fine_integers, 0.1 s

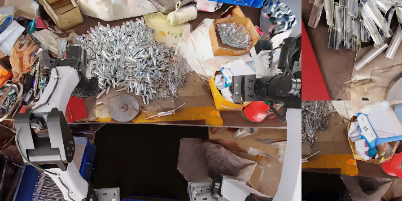R 278 -285 316, 47 -2 -88, -2 -100 2, 92. L 402 233 75, 11 0 -99, 6 -100 1, 21. Camera 34 10 841, 39 -2 -92, -7 -100 0
27794,-28528,31557,30259,-219,7648,9200,40183,23259,7477,31312,959,1762,2096

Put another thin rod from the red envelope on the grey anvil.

27789,-28526,31566,30258,-220,7652,9200,42261,31014,7090,31164,4151,1322,2216
